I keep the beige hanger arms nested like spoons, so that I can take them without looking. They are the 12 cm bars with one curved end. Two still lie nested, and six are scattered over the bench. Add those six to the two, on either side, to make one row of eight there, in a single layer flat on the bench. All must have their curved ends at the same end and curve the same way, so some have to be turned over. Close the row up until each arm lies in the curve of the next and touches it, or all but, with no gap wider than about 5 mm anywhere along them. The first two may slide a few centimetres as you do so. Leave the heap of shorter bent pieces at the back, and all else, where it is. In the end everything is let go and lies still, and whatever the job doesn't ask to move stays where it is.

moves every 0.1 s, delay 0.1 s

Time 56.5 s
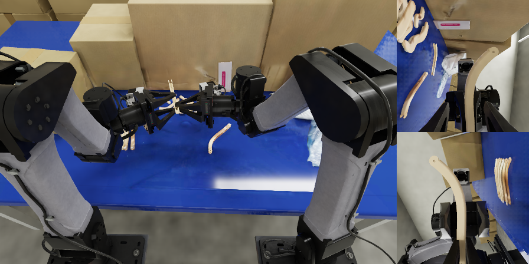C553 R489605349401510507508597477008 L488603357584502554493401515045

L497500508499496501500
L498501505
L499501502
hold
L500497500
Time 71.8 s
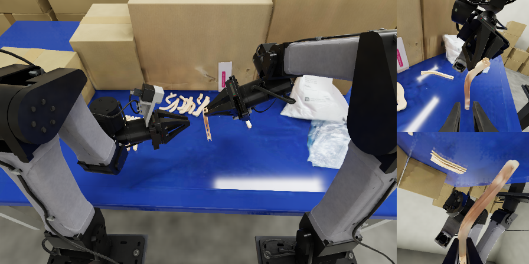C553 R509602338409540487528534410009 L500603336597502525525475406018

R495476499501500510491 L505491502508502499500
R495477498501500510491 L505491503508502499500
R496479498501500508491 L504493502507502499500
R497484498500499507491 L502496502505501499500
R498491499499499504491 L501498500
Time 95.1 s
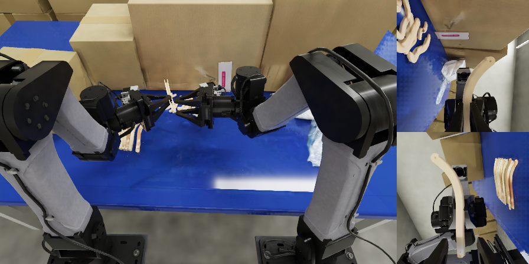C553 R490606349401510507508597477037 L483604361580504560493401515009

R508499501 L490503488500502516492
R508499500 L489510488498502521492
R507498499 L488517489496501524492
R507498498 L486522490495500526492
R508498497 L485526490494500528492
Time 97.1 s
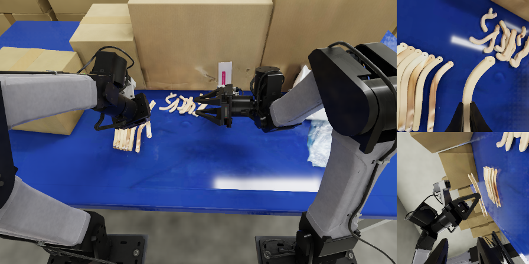C553 R503609353401512510509595471037 L466624354525586543593466513009

R511476499507496502500 L488520489491510528492
R511476498507496502500 L489521490491508524492
R511476498506496502500 L489522492492506520492
R511476498506496502500 L490521492494504513492
R510475498506496502500 L492519493495502508492
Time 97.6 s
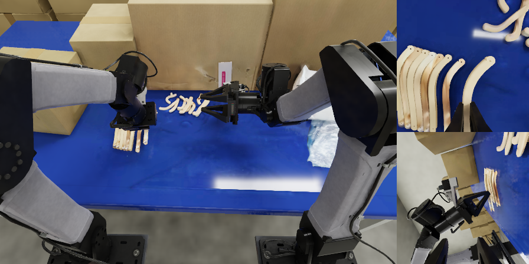C553 R508607355401512510509595471037 L463632353505594535600493504009

R508477497506496502500 L495514493497501505492
R506477496506496503500 L497514494497501503492
R506476496506496503500 L498514494498501502492
R506476496506496503500 L498515494498501502492
R506474497506496502500 L498516493498501502492
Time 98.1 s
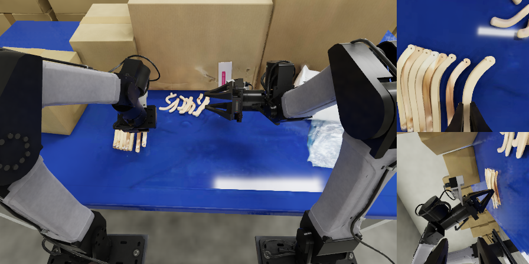C553 R510605355401512510509595471037 L462634353504594534600495504009

R506472497507496502500 L498515493498501502492
R505473497507496502500 L498515493498501502492
R504476495506496502500 L499513492497501502492
R503480495505496503500 L499511492497501501492
R502481495505496503500 L499510492497501501492
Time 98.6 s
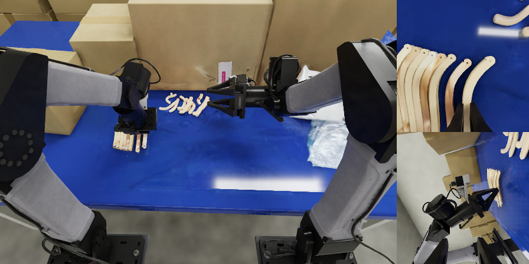C553 R511603355401512510509596472037 L462636353503594534600495504009

R502480495506497503500 L499510492
R502480496506497503500 L499510492
R502483496505497502500 L499509493
R501488498504498502500 L499505495
R500494499 L500502498
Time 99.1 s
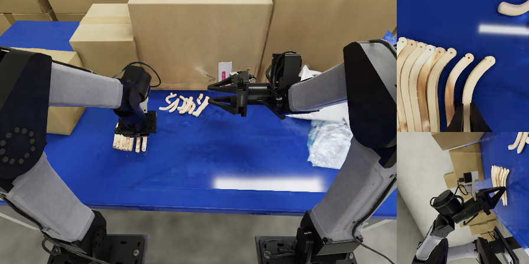C553 R511598355401510507508597476037 L462638351503595532600496504009

hold
hold
hold
hold
hold
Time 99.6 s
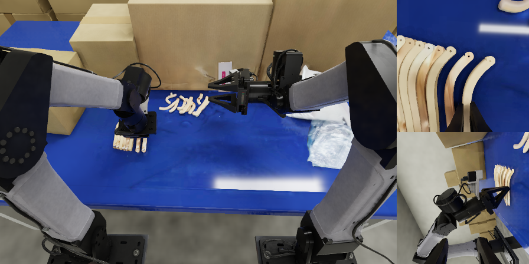C553 R511598355401509507507597478037 L462639351503595532600496503009

R500502500
R500502500 L497499500501500501492
R500502499 L493499500
R500503499 L491499501
R500503499 L489498502
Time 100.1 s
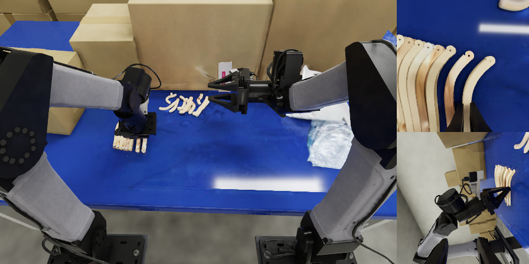C553 R511597355401509507507597478037 L462639351503595532600496502009

R500503500 L490498501
R500502500 L488498501
L488498501
R500502500 L490498500
R500502500 L493498499
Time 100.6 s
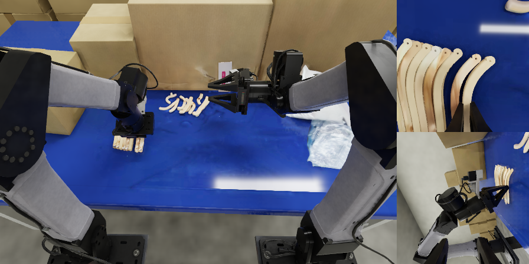C553 R511598355401509507507597477037 L459639351502595532600497502009

L497498499
L498499499
L499500498
hold
hold
L499500498
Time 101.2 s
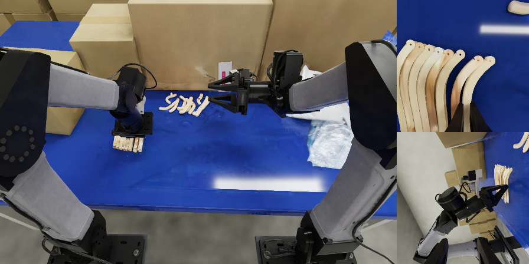C553 R511598355401509507507597477037 L459639352502594533600497502009

L499500498
L499500498
L499500498
L499500498
L499500498
L499500498
L499500498
L498500498
L498500498
L499500498
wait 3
L500499500500501500514
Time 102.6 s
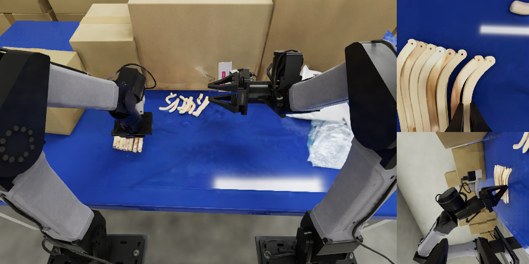C553 R511598355401509507507597477037 L459639351502594533600497502009

L500499500500501500509
L500499500500501500506
L501498502
L501497503
L501497503
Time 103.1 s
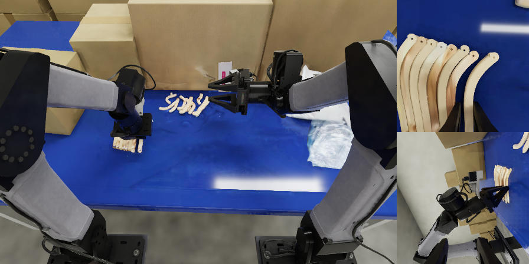C553 R511598355401509507507597477037 L458640350502595532600497503017

L501497503
L501490503
L501482503
L502474504
L502468505
L507473508501502499500
L512481507500505499500
L519495504499504499500
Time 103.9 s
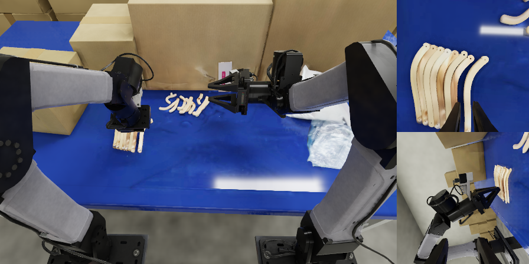C553 R511598355401509507507597477037 L459631352502594534600497502017

L523504500499504500500
L523507499
L516512501
L509516502
L506519503
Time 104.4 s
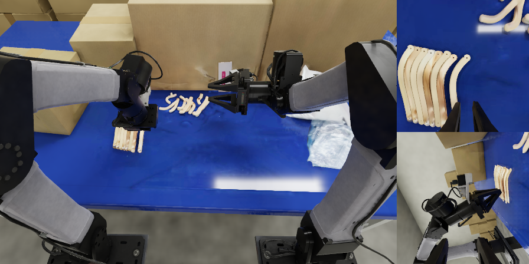C553 R511598355401509507507597477037 L464631351504595532600497498017

L506519503
L506516504
L506515505
L505515506
L505517505
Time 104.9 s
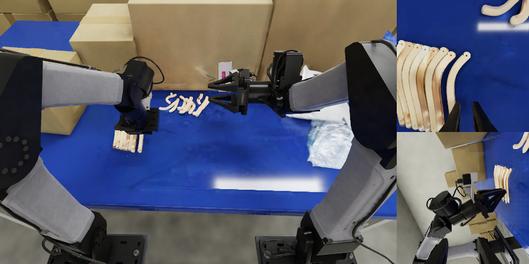C553 R511598355401509507507597477037 L465635350504595531600496498017

L505516505
L505512505
L505509505
L505508505
L505509504
